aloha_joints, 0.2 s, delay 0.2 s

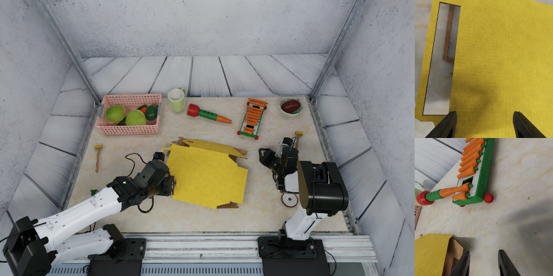R joints -3 98 22 45 -21 36, 378 -267 52, 83 31 -47, -9 -75 -65, 30. L joints -46 62 38 -34 -11 -35, 215 130 121, 51 -25 -82, -18 -97 18, 62. Camera -140 -36 950, 55 1 -83, 0 -100 -2
[-0.796, 1.076, 0.671, -0.587, -0.198, -0.613, 0.67, -0.059, 1.712, 0.391, 0.792, -0.372, 0.629, 0.33]

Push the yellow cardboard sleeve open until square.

[-1.021, 1.182, 0.811, -0.768, -0.309, -0.832, 0.65, -0.072, 1.779, 0.401, 0.869, -0.497, 0.770, 0.32]
